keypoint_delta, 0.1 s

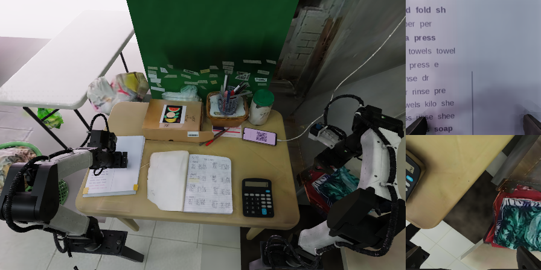R 426 670 348, -11 99 13, 80 1 59, 93. L -378 859 440, -2 92 39, 100 0 4, 89. Camera 877, 1 83 56, 100 -1 0

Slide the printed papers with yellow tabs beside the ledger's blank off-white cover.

R500500500496500497503500503 L502507457503505489495505487
